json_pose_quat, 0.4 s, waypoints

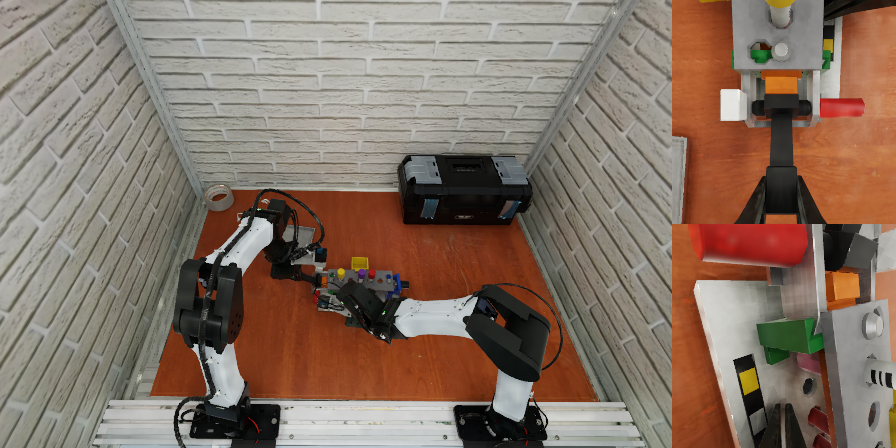R 296 35 38, 64 26 -72, 77 -18 61, 3. L 340 182 95, -2 -33 -94, -100 2 1, 19. Camera -118 80 895, 62 0 -78, 0 -100 1
{"right": {"position": [0.296, 0.035, 0.038], "rotation": [0.127, 0.684, 0.628, 0.349], "gripper": 0.003}, "left": {"position": [0.340, 0.182, 0.095], "rotation": [0.123, 0.691, -0.704, 0.113], "gripper": 0.019}}

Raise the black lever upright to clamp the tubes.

{"right": {"position": [0.288, 0.027, 0.025], "rotation": [0.124, 0.686, 0.640, 0.324]}, "left": {"position": [0.337, 0.155, 0.118], "rotation": [0.028, 0.702, -0.711, 0.026], "gripper": 0.009}}
